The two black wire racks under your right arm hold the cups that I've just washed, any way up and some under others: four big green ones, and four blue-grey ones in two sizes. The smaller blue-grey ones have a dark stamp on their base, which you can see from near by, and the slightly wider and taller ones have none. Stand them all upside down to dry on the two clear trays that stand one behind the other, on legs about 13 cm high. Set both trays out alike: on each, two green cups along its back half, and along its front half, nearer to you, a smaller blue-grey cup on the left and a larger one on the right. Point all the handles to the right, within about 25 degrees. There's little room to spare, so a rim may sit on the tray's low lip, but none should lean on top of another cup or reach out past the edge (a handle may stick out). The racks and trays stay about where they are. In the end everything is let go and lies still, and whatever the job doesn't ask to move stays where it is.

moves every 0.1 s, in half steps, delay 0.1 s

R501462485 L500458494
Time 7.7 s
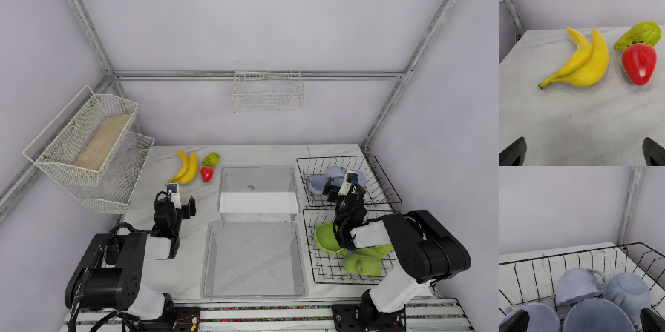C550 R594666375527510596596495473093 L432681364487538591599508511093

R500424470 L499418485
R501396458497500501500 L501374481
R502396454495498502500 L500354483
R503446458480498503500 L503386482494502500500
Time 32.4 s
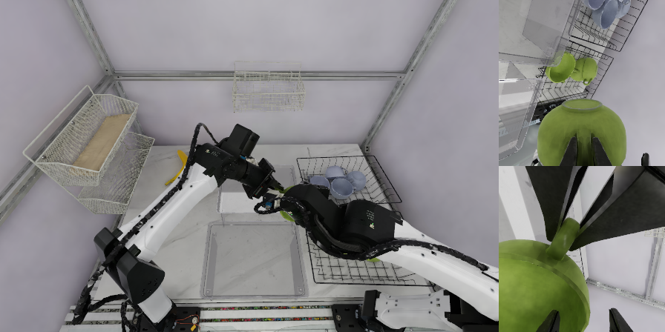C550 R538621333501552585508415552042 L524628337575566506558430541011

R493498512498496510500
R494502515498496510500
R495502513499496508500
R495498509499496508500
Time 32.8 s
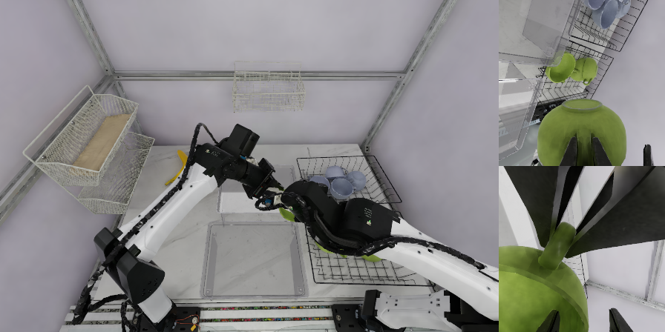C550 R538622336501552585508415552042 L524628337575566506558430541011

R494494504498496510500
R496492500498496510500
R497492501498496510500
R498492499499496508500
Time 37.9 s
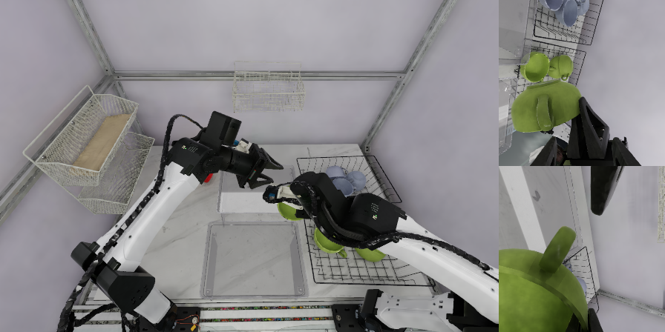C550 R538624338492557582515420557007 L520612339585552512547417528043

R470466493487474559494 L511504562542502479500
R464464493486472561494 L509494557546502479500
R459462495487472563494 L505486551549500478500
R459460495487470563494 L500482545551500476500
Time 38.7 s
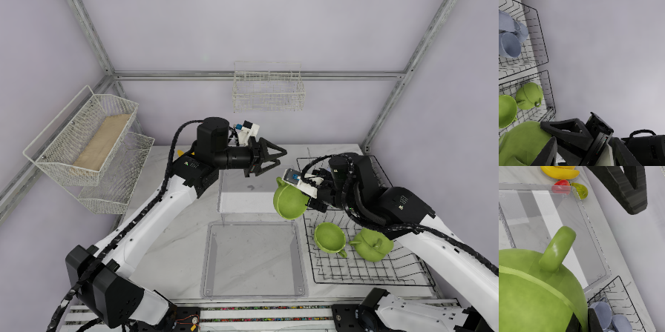C550 R537624340456561566537446575007 L524603347596519520522403487043

R454434487493468570494 L483480517554496480500
R454434485493466570494 L479480511556496480500
R455428483493466570494 L476484506554494480500
R458424482495466571494 L473488498554494480500
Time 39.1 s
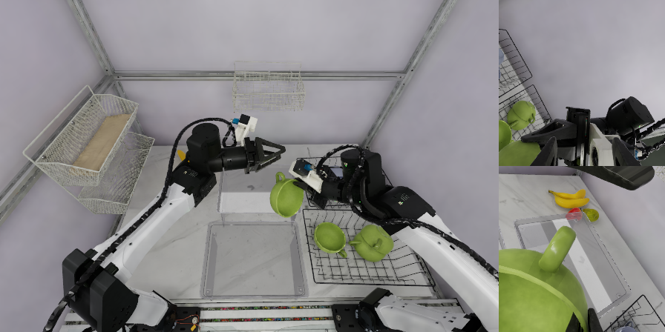C550 R534623341435552556545467583007 L522597345598500518507409460043

R458422480496464569494 L470490493554494480500
R462424477497464565494 L469492493554492482500
R466424477499466559494 L470494493549492482500
R470428476501468554494 L475500497540490485500
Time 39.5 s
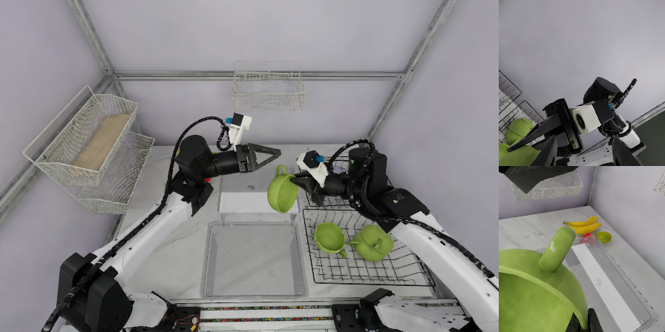C550 R531621342420537547545486588007 L519592340598485512496422437043

R472432477499468553494 L481508510525488490500
R473434479498468557494 L487518523513486494500
R475436480496468558494 L491524531503486499500
R477438481495466560494 L493532536496484500500
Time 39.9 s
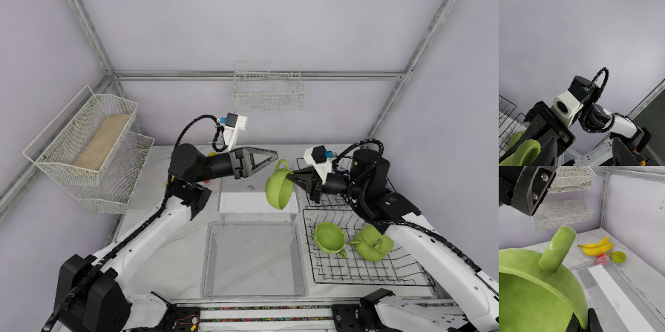C550 R528617343410520540541501591007 L517588335597478506490434425043

R482434480496468558494 L494538540493484502500
R484432479499468555494 L494538540491484501500
R489430477501470554494 L495538541491484501500
R492430476502472552494 L495540543490484503500
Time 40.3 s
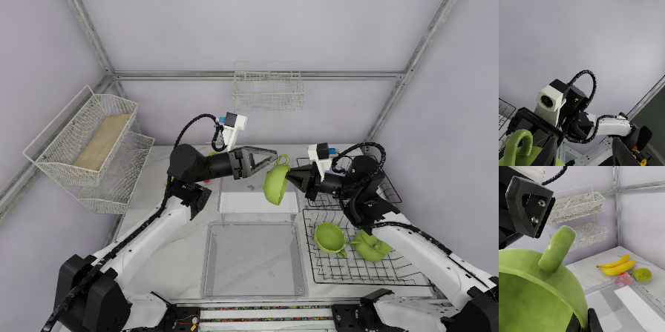C550 R525616344405500531530519593007 L517587335597477505489436424043

R499438474506478536494 L495542543489484502500
R504444472510484525494 L495542543489484502500
R505450470514488514494 L495542543489484502500
R505466476512492509494 L495542543489484502500
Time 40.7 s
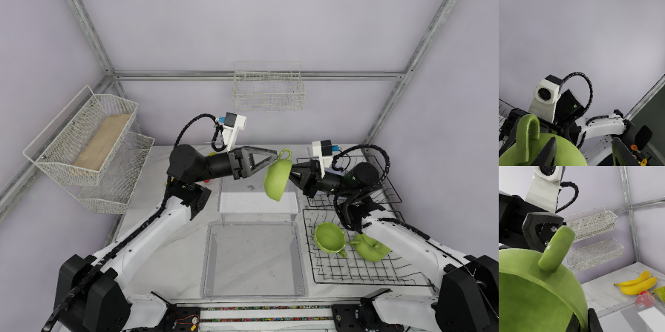C550 R524611343404485524519526595007 L517587335597477505489436424043

R504478482509494505494 L497542544489484502500
R504484484508494503494 L497542544489484502500
R504488484506494502494 L497542544489484502500
R503490486506496500494 L497542544489484502500
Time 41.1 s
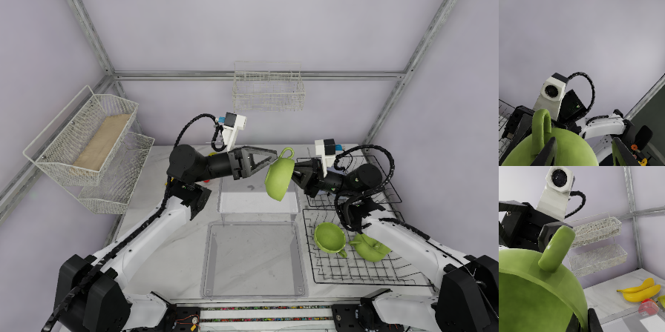C550 R524609342404482522517524595007 L517587334597477505489437424043

R504490489506496500494 L497542544489484502500
R504490489506496500494 L495536541489484502500
R504490489506496500494 L498524535491486501500
R504490489506498502494 L501518526491490501500
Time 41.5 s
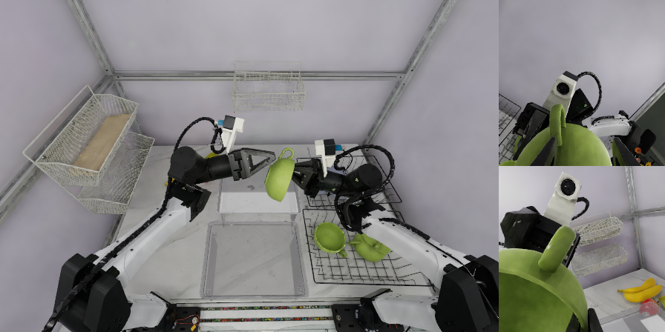C550 R524609342404482521517524596007 L516590337597477509492435424043

R503490491506498502494 L503516520493494502500
R503490491 L504516518493494502500
R503490491 L504516518493496502500
R503490491 L504516518491496501500
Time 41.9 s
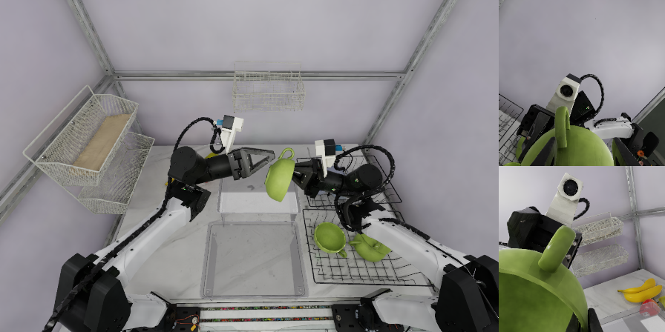C550 R524609342404482521517524596007 L516590338597477511493435424043

R503492491 L502516518491496501500
R503492491 L505516517491496501500
R503492491 L504516518491496501500
R503492492 L502516518493496502500
R503492492 L503516516493496502500
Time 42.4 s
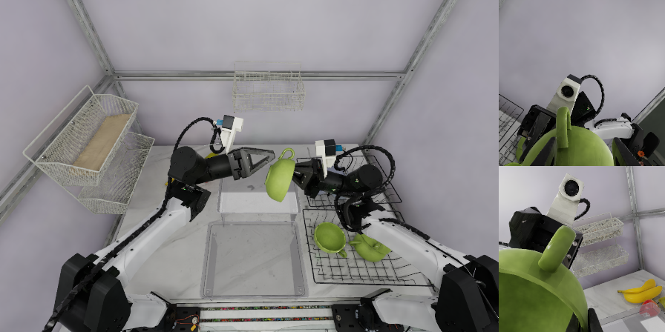C550 R524609342404482521517523596007 L516590338597477511493435424043

R503492492 L505516517491496501500
R503492492 L505516517491496501500
R503492492 L503516516493496502500
R503492492 L503518516493496502500
R503494492 L503518516493496502500
R504494495 L503516516493496502500
R504496495 L503514516493496502500
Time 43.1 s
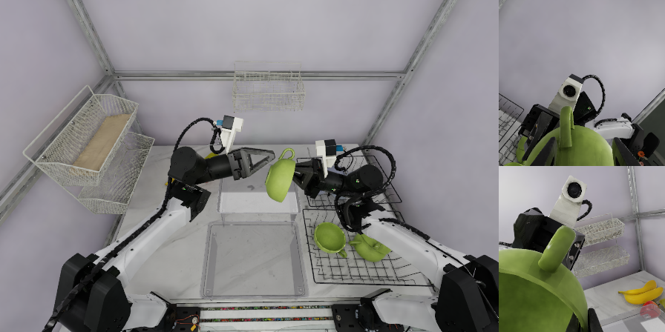C550 R524608341404481520516523596007 L516591338597477511493435424043

R503496497 L503514516493496502500
R503496497 L503514516493496502500
R503496497 L523512525487494500500
R503496497 L537512533484492498500
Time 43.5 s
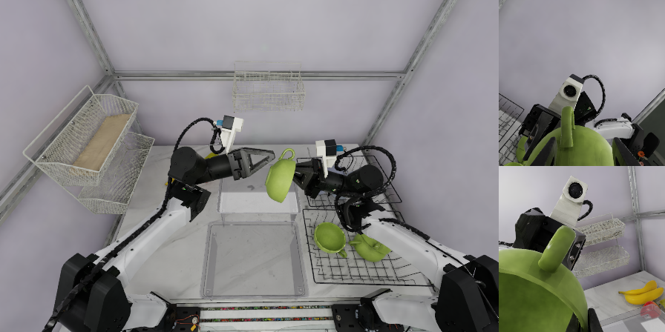C550 R524608341404481520516523596007 L516591338597477511493435424043

R503496497 L541510532484492498500
R503496497 L543500527488494498500
R503496497 L538486518494496498500
R503496497 L533480514
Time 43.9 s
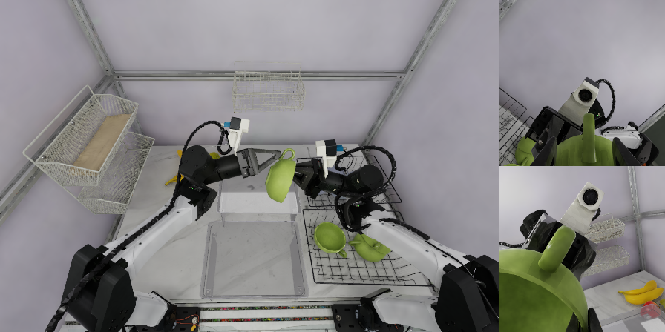C550 R524608341404481520516523596007 L520594342596478516496429429043

R501496496 L529484513
R501496498 L528490510
L529492509
L530490507
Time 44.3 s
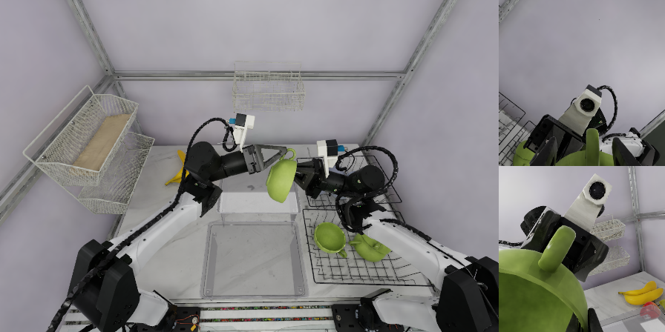C550 R524608341404481520516522596007 L524592344596478517496429430043

L530488507499498497500
L523488506
L518490504
L514492503
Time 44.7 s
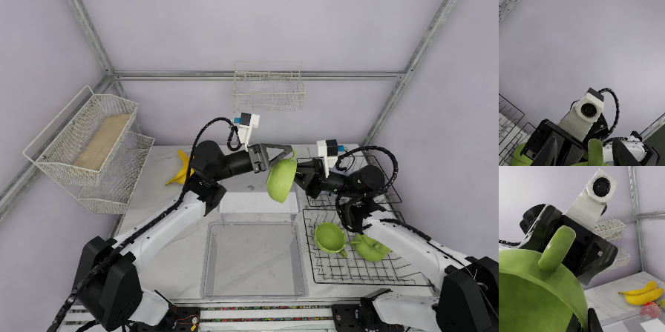C550 R524608341404481520516522596007 L526592344596478518496429430043

L512490502
L512490502
L513490500
L513490500
L513492500
L513492500
L513492500
L513492500
L513490500
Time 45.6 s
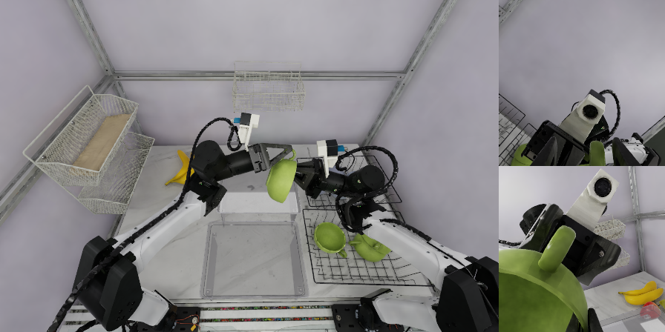C550 R524608341404481520516522596007 L526592345596477519497428430043

L511492500
L504496500
hold
hold
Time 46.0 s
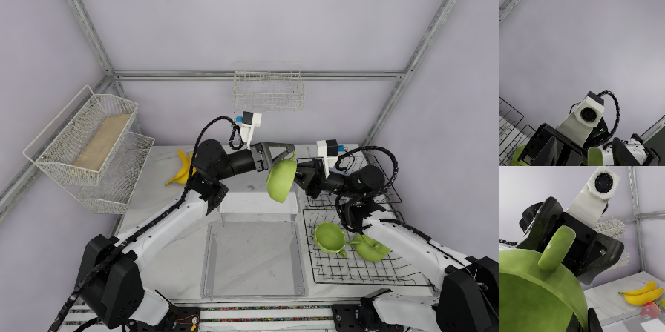C550 R524608341404481520516522596007 L528591345596477518496429430043

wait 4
L502494501
L501490498503500499500
L500492500
L500496500
L500502500
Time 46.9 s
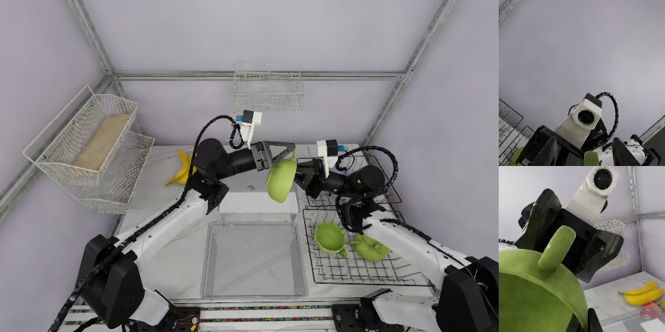C550 R524608341404481520516522596007 L528590344596477518496429430043

L500506500499500502500
L502508501
L500506500
L500506500
L500506500
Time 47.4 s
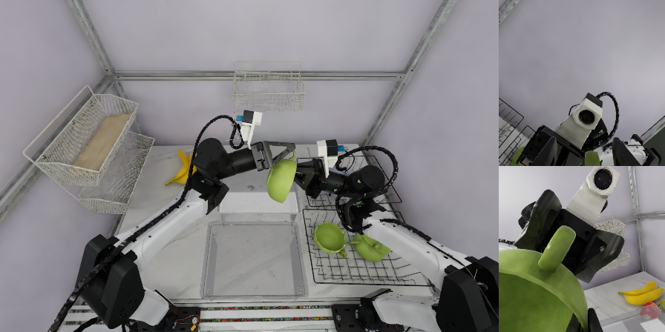C550 R524608341404481520516522596007 L528590345596477518496429429043

L500504500
L500504500
L500504500
L500504500
L500504500
L500504500
hold
L500504500
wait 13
L500496496502502501500
L499490491504504500500
L499490491
L499490491
L498488493
L498488493
